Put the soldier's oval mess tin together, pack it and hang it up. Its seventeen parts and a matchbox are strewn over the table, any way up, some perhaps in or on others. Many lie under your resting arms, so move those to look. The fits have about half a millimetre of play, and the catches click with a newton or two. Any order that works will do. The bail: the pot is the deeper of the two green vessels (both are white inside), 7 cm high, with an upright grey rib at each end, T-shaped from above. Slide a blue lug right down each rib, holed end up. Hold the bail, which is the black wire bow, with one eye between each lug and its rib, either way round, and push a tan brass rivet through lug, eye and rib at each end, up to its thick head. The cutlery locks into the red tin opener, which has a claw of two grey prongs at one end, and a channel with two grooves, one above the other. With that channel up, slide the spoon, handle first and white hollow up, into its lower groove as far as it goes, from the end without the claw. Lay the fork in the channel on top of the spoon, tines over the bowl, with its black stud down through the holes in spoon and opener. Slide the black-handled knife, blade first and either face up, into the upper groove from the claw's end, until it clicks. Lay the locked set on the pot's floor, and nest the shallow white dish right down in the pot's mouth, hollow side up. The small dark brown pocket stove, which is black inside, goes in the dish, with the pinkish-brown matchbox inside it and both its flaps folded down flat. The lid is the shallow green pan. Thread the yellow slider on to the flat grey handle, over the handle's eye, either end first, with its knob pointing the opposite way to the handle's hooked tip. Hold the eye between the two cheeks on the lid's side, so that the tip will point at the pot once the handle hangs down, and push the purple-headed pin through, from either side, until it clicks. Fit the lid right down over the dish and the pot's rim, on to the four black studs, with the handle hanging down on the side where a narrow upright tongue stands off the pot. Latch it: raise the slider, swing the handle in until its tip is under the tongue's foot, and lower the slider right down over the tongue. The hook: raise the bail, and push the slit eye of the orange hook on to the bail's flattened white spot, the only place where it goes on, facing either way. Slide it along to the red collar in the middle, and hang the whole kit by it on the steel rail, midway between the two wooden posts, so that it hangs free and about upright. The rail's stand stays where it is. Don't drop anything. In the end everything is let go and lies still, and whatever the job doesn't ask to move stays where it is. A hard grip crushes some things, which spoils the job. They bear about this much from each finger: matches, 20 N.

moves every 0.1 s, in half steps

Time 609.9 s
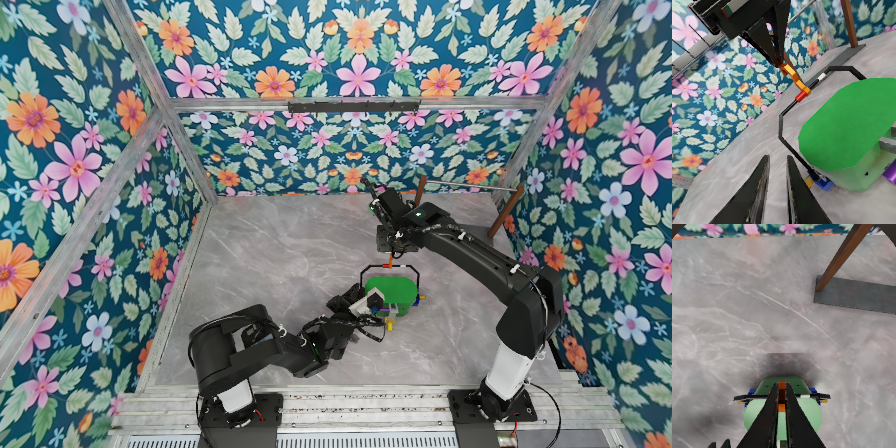C551 R540677373501588548600500498008 L517689347538514591570560461018

R490496494 L498510500
R490496494 L500506500
R490494492
R490494492
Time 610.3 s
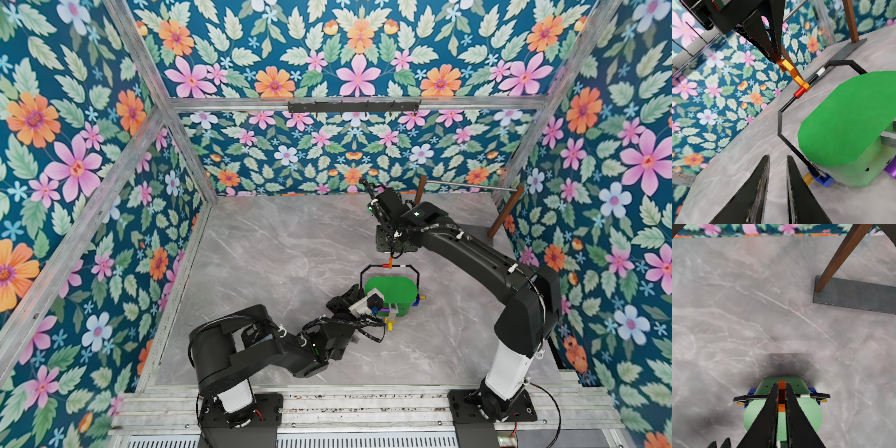C551 R540677373503588548600499497008 L516690347537516591569561461018

R490494494
R490496494
R490496494
R493498496
